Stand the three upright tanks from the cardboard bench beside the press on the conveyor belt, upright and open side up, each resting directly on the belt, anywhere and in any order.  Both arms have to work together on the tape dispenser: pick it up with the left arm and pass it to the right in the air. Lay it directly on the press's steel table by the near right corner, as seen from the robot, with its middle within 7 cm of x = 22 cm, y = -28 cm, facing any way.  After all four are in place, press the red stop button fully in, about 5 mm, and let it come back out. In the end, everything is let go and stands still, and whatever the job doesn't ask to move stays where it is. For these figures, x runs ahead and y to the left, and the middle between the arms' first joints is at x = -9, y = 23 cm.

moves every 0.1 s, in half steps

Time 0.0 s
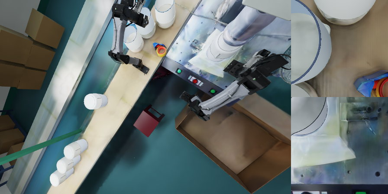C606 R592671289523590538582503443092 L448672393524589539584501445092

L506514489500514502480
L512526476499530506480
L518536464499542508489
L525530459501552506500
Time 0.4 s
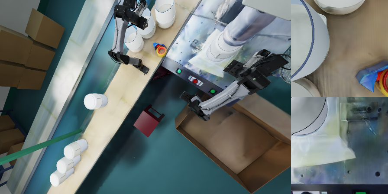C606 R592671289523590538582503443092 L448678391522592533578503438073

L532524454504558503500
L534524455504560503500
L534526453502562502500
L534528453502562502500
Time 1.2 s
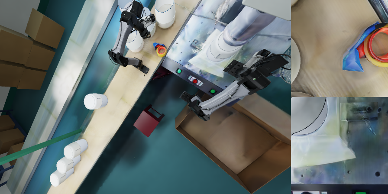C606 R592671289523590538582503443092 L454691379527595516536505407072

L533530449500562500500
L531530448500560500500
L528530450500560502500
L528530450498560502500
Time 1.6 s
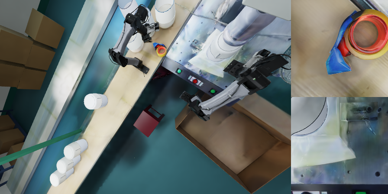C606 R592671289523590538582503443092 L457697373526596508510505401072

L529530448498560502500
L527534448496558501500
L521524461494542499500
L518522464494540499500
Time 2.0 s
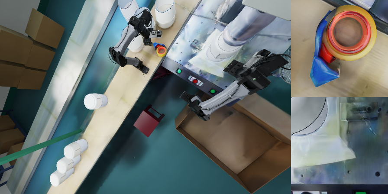C606 R592671289523590538582503443092 L459702367524597502487505401072

L518522466494538501500
L519526460491540503500
L513520468492530501500
L511516471492524501500
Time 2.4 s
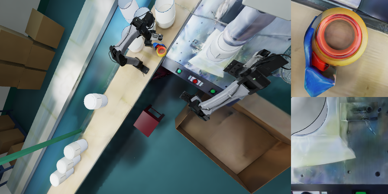C606 R592671289523590538582503443092 L461705365522597498473505404072

L509514471492522501500
L509516469490524500500
L509518469489524502500
L509518469489524502500
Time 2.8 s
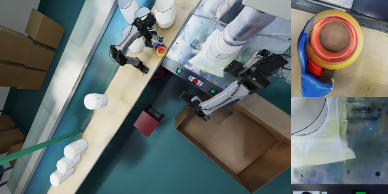C606 R592671289523590538582503443092 L462707363521598496465504406072

L509518469489524502500
L504512472492518501500
L502508476492514501500
L502504478492510501500
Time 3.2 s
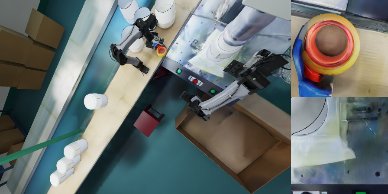C606 R592671289523590538582503443092 L463708362520598495460504409072

L501504480492508501500
L501504480492508501500
L499504480492508501500
L499504482492506501500
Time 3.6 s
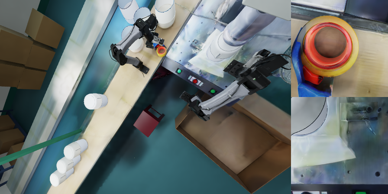C606 R592671289523590538582503443092 L464708361520598494458504410072

L498502486492504501500
L496502487494502501500
L496500489
L493500491
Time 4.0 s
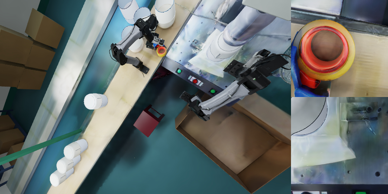C606 R592671289523590538582503443092 L464709360521598492456502410072

L495500493
L494500497
L496500497
hold
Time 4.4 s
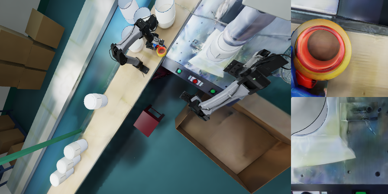C606 R592671289523590538582503443092 L463709360520598491456500410072

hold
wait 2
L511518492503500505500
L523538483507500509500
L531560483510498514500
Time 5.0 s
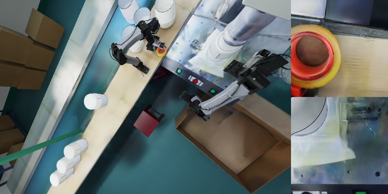C606 R592671289523590538582503443092 L464712355516598488452497412072

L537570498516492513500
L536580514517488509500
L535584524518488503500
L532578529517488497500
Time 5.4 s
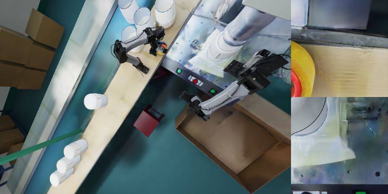C606 R592671289523590538582503443092 L466725350508599488452493413072

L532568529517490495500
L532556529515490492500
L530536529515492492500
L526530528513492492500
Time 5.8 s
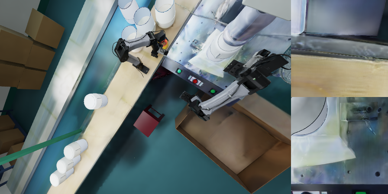C606 R592671289523590538582503443092 L468733351508599490453495412072

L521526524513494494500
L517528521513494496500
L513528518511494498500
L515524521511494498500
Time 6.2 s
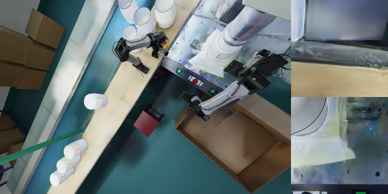C606 R592671289523590538582503443092 L468737350509599490453496412072

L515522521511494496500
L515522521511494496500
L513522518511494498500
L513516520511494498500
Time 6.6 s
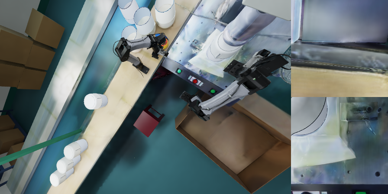C606 R592671289523590538582503443092 L468740350510599491453496412072

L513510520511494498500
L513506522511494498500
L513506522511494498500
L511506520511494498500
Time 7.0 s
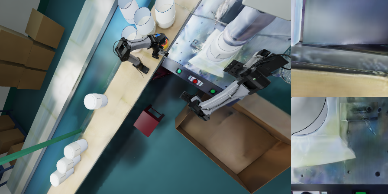C606 R592671289523590538582503443092 L468740350510599491454497411072

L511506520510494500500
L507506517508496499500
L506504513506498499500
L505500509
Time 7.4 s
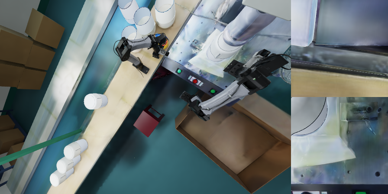C606 R592671289523590538582503443092 L469741352511599495455500411072

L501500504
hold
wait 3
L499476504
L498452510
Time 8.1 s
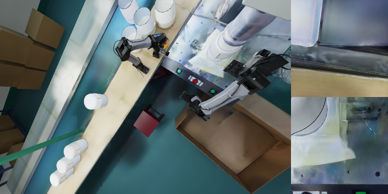C606 R592671289523590538582503443092 L469741353511599496455501411072

L499412520
L499378528
L494364539
L479370539496506501500
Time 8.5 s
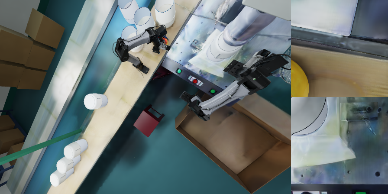C606 R592671289523590538582503443092 L473725360514599499458505409072

L469400540491510503500
L467426539488514502500
L472454536484516501500
L481468529482518499500
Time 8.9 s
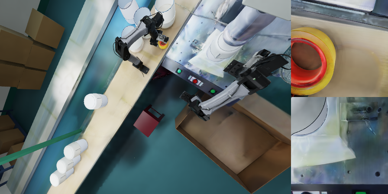C606 R592671289523590538582503443092 L469714371514599498458504409072

L488472522485518495500
L495476507487516494500
L497476504489514492500
L499478504489512492500
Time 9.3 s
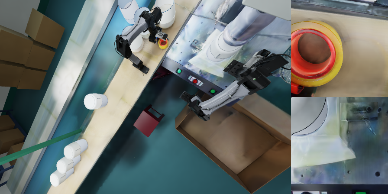C606 R592671289523590538582503443092 L468713375515599495454502411072

L499476508489510492500
L501478506489508492500
L501478504489508492500
L502480502489508492500
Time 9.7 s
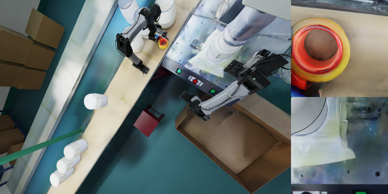C606 R592671289523590538582503443092 L468711378516599494453502412072

L501480504489508492500
L500480500489508492500
L501482494491508494500
L502482490491506494500
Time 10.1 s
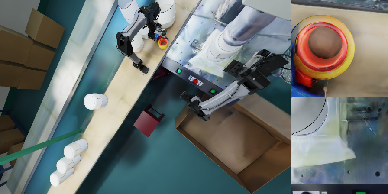C606 R592671289523590538582503443092 L468711380517598493452502412072

L502484488491506494500
L502484488491506494500
L502486488493504495500
L502486490493504495500
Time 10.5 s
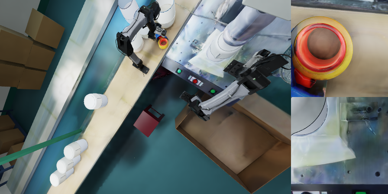C606 R592671289523590538582503443092 L468710380517598492451501413072

L502488490493504495500
L501492494494502497500
L501496494
hold
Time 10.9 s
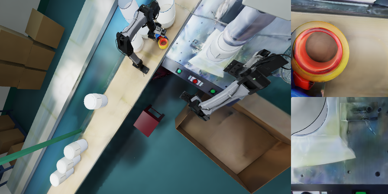C606 R592671289523590538582503443092 L468709379519598489450500414072

hold
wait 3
L509522497505504505500
L515546492509508509500
L520570491512510514500
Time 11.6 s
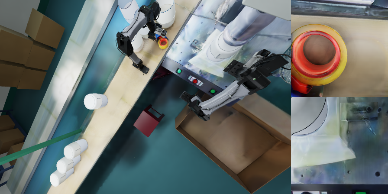C606 R592671289523590538582503443092 L469711377517598488447499415072

L522590489516512517500
L520596501516506513500
L516596511517500509500
L514590516515496505500
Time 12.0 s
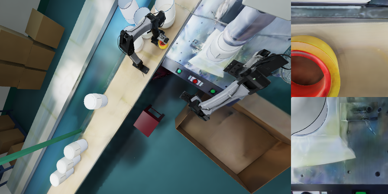C606 R592671289523590538582503443092 L471724373510599488442496419072

L514580516516496503500
L514568516514496500500
L512548516514496500500
L506542511512496500500
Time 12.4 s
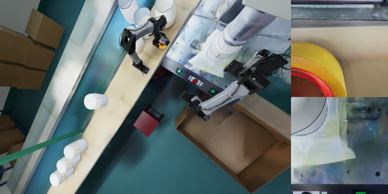C606 R592671289523590538582503443092 L472733374511599489442498419072

L503538509512496502500
L499540504510496504500
L499538504510496504500
L499536504510496504500
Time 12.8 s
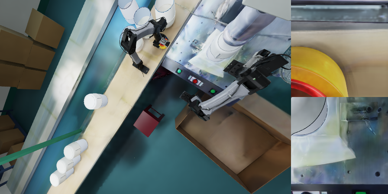C606 R592671289523590538582503443092 L472736373511599490442499418072

L498534502510496504500
L498534502508496503500
L497532504508496503500
L497526504508496503500
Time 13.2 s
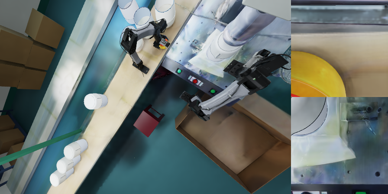C606 R592671289523590538582503443092 L473739373511599491442499418072

L497520504508498503500
L497518504508498503500
L495518503507498505500
L495516503507498505500
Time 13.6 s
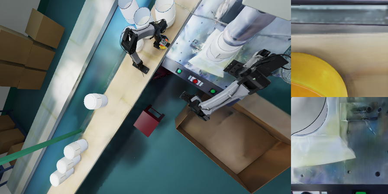C606 R592671289523590538582503443092 L473740373511599492442500418072

L495514503505496505500
L497508504506496503500
L497504504
hold
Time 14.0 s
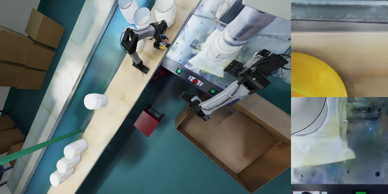C606 R592671289523590538582503443092 L472742373510599494443501418072

hold
hold
hold
L500498502500500500460
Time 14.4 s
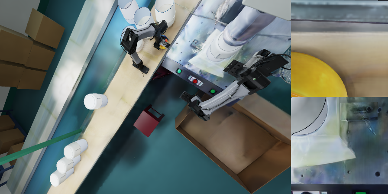C606 R592671289523590538582503443092 L472742373510599494443501418062

L500498502500500500460
L500498500500500500460
L498498498498500500466
L498498498498502500474
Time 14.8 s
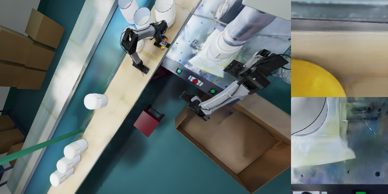C606 R592671289523590538582503443092 L472742374510599495444501417027

L498498498498502500474
L498498498498502500474
R481506505502496498491 L496476497
R462514508505492497491 L494454497
R445520513509488493495 L493430495
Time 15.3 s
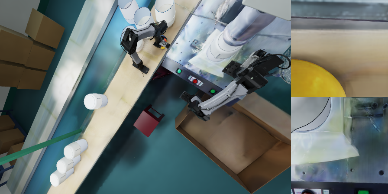C606 R588674290520591537584504446084 L471741372507599493444498417027

R437510514514488488500 L496408497
R441504517518490487500 L510398500503494492490
R444504521518492487500 L517400495503486492490
R448510522516494488500 L531426487501470496490
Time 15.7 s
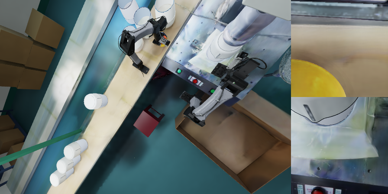C606 R576678292519588544589504455084 L472730373509599494447500415027

R449512524516496488500 L542448480498456498490
R452510523516498488500 L555462474501448496490
R454508523518498489500 L560470479501442496490
R453508525518500489500 L561474486503438496490
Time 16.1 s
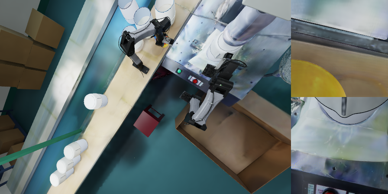C606 R565682295517585549593503463084 L479727368510599494465498406027

R455510525518500489500 L566476494505436497490
R455510527518502489500 L567482497505434497490
R457508528518504491500 L569486497507434497490
R457506529520506491500 L571484499507434495490
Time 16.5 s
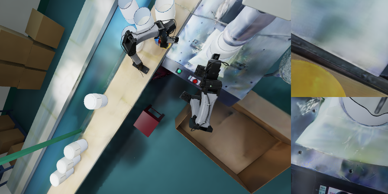C606 R554687298516583553595501470084 L487726363508600496493496400027

R459506530520506491500 L575482500509434493490
R459506530519508493500 L577482502509434491490
R459506530519508493500 L579482503509434491490
R458506532521508495500 L579482503509436491490
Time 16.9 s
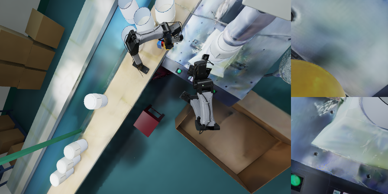C606 R544690301515581557597500475084 L496726360507600499521497402026

R458510534519508495500 L577482502509436493490
R458512536517510495500 L575482500509436493490
R455514539517508495500 L573482498509434493490
R455514539517508497500 L568484495507434495490
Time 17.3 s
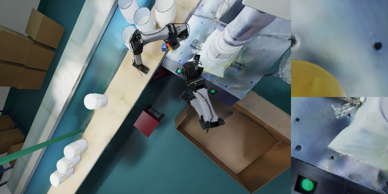C606 R534694305515578561598499478084 L507726358509600503547498412026

R455514539517508497500 L562484494507434497490
R453512539516508499500 L558486493506436499490
R451514539516508499500 L556486491506436501490
R451514539516508499500 L554486491506436501490
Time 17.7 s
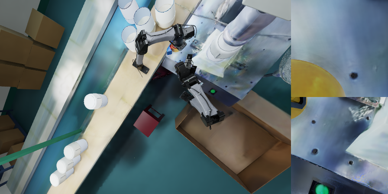C606 R524698309514576563598498480084 L518725356508600505570498429026

R449514538517506497500 L550488490506436501490
R453514537517506497500 L544488491506438503490
R460510532516506499500 L535488494506444503490
R469506527516508499500 L527490494506452503490
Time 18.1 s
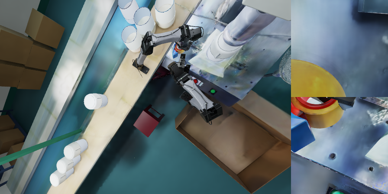C606 R516702313514574566598498482084 L527725354506600507586498450026

R484500522514508498500 L512490498508466503490
R487500518512508498500 L510490500507472505490
R491500517511506498500 L510490500508476503490
R488502514509506497500 L514490500506478503490
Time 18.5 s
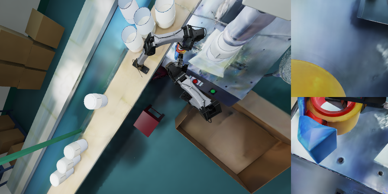C606 R512703315514573567598499481084 L529725353504600508592499461026

R488502514509504497500 L510492500506480503490
R488500514509506497500 L510492500506482503490
R489498516511506498500 L510492500506482503490
R489496516511506498500 L511492498508482503490
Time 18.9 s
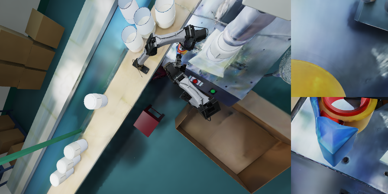C606 R510706316514572567598498482084 L532725352504600508595499469026

R493492515510504500500 L506492499508486503490
R496488512510506500500 L500492500508492503490
R500488510508506499500 L495492503506494503490
R501488508509506497500 L497492506506496503490
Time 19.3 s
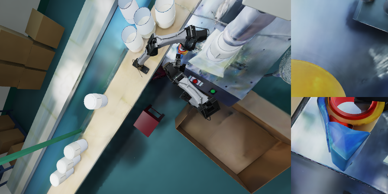C606 R509706317513572568598499482084 L532725352503600508596500472026

R503488509509506497500 L499492506506496503490
R503488509509504497500 L499492506506498503490
R503490509506504499500 L499494504506498501490
R501492506 L498496502
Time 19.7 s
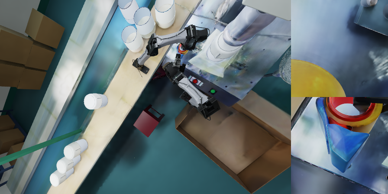C606 R509705317515570570598498480084 L532724353502599510596501474026

R499494504
R499496504
R498494502
R498494502
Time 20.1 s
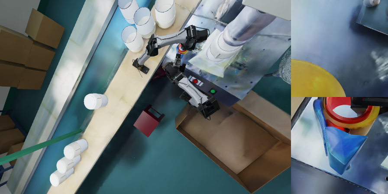C606 R509705318516570570598498480084 L532724353501599511596502474026

R498496502
R498496502
hold
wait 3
R515514510500486500500
